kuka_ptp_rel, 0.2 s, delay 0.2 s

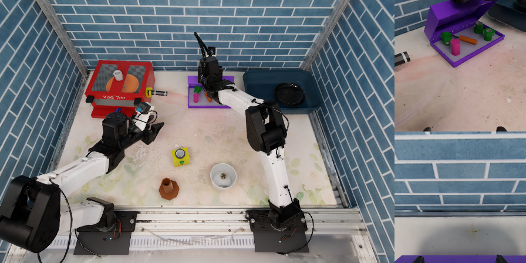R joints 27 135 109 1 24 11, 620 -72 149, 92 1 -40, 1 -100 0, 53. L joints -17 71 28 20 19 8, 333 139 152, 73 -58 -37, -62 -78 0, 49. Camera -118 -8 833, 51 -1 -86, -1 -100 1

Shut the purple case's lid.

R: PTP_REL {A1 1.23, A2 -2.05, A3 -7.94, A4 6.77, A5 1.58, A6 0.13}
R: GRIP(53.7)
L: GRIP(49.5)
